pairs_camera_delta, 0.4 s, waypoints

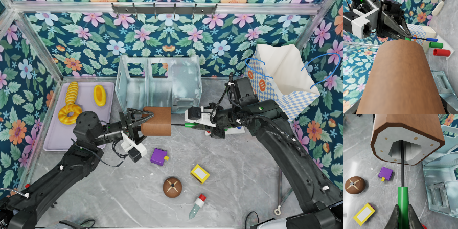R 80 35 679, -71 20 68, 3 -95 31, 15. L -69 26 664, 95 -24 22, -1 64 77, 73. Camera 853, 1 -53 -85

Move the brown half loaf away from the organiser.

R: position x=+1 y=-6 z=+2 rotation rx=+9.3 ry=-0.5 rz=+0.4 grip=-15 | L: position x=+0 y=+4 z=+0 rotation rx=+15.1 ry=+0.5 rz=+0.1 grip=-11
